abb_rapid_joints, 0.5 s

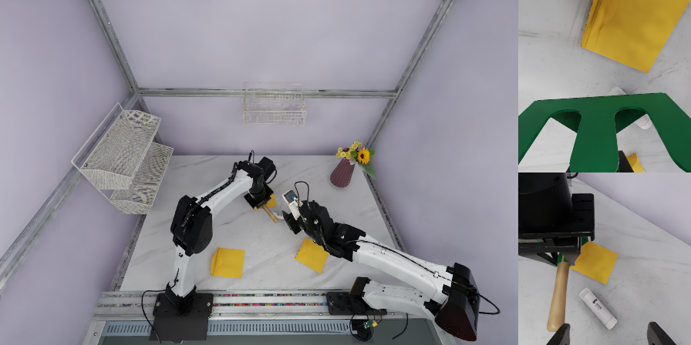R joints 51 64 45 -14 23 -3, 272 -75 210, 79 35 -50, 53 -81 25, 56. L joints -37 117 106 -67 5 -74, 341 26 125, 10 -19 -98, 57 -79 21, 21. Camera -127 54 882, 65 -2 -76, -1 -100 1
T_ROB_R: MoveAbsJ [50.9,63.9,45.4,-14.0,23.0,-2.9], vmax, fine, tool0;
T_ROB_R: g_MoveTo 55.6;
T_ROB_L: MoveAbsJ [-36.7,117.1,105.8,-67.3,4.8,-74.0], vmax, fine, tool0;
T_ROB_L: g_MoveTo 21.0;

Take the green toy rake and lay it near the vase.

T_ROB_R: MoveAbsJ [56.4,67.2,51.6,-26.8,28.5,-2.1], vmax, fine, tool0;
T_ROB_R: g_MoveTo 54.8;
T_ROB_L: MoveAbsJ [-35.5,121.3,115.1,-66.0,7.7,-73.5], vmax, fine, tool0;
T_ROB_L: g_MoveTo 0.0;
